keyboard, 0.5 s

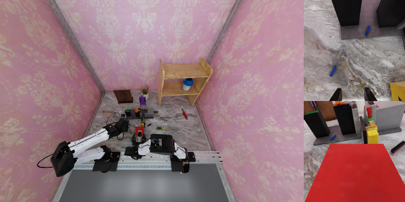R -114 860 286, -6 33 94, 99 17 0, 76. L -241 805 346, 1 82 57, 100 0 -1, 32. Camera 898, 0 79 62, 100 0 0

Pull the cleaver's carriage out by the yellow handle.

R> d2 f1 w1 i1 l1 x11
